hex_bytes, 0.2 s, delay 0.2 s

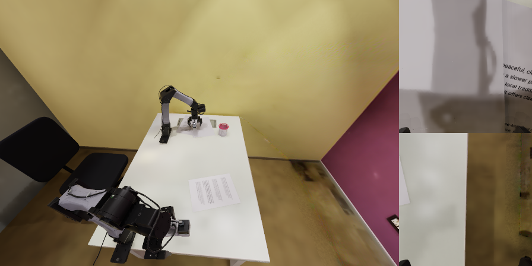R -99 592 137, 44 90 -2, -4 0 -100, 92. L -41 859 1086, 3 100 1, -100 3 -1, 90. Camera 898, 0 66 75, 100 0 0

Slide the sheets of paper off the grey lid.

8008008008008008000007FA80480380B8157ED020
